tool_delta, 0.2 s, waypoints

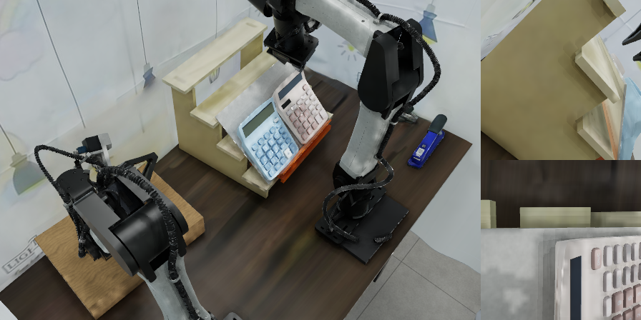R 120 653 819, 17 93 32, 80 6 -60, 40. L -190 717 588, 55 3 83, 57 -75 -35, 14. Camera 881, 0 77 63, 100 0 0

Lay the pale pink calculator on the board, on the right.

R504501481506502503501 L500500500500500500501
